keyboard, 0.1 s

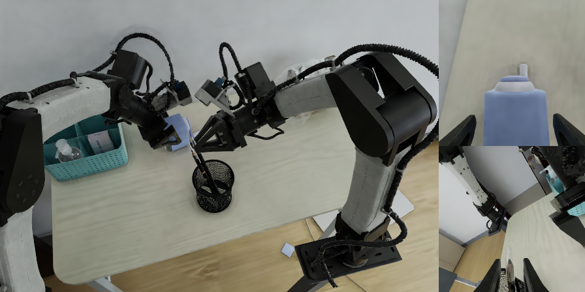R -44 602 384, -88 13 -47, -30 61 73, 25. L -120 678 483, 50 84 21, 43 -3 -90, 83. Camera 740, 0 84 54, 100 0 0

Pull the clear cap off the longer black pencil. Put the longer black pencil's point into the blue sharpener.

R> x1 L> r1 x1
